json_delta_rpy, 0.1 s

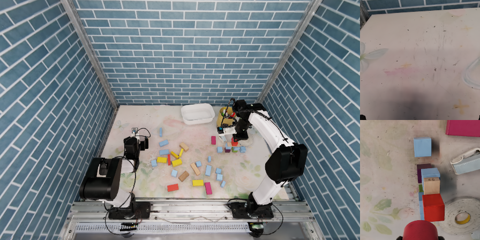R 329 -254 178, 5 -1 -100, 100 -5 5, 29. L 381 320 97, 91 13 -40, 9 -99 -11, 94. Camera -122 62 884, 64 -1 -77, 0 -100 1

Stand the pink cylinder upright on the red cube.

{"right": {"position": {"x": 3.1, "y": -5.4, "z": -2.8}, "grip": 0.16}}
